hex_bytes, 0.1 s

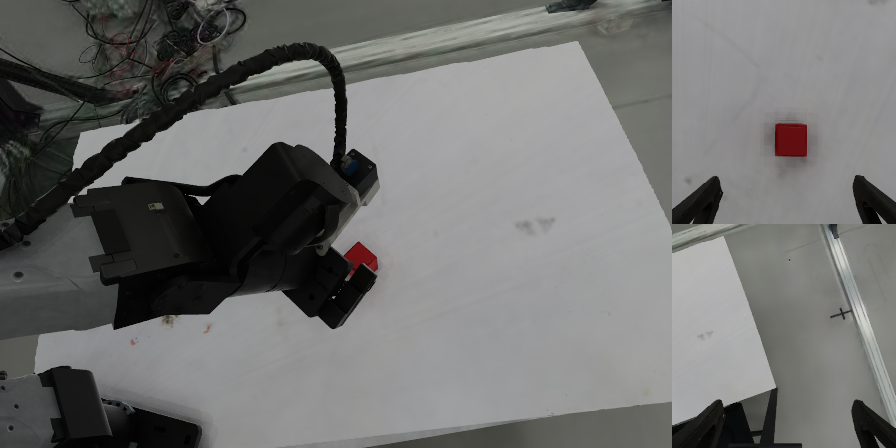R 396 239 129, 13 86 48, 97 -2 -23, 93. L -60 478 196, 34 87 35, 72 0 -70, 93. Camera 562, -11 89 44, 99 12 0

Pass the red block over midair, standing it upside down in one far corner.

80080080080080080000080280481F80080080007E
